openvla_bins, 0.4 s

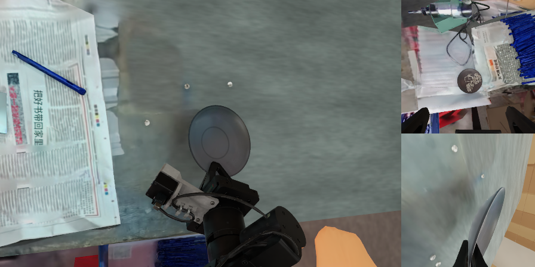R 23 58 713, -10 -65 75, 50 -69 -53, 5. L -568 35 193, -31 -32 90, 91 16 38, 92. Camera 715, 40 -13 -91

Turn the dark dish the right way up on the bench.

118 131 148 126 130 128 0 128 128 128 128 128 128 255
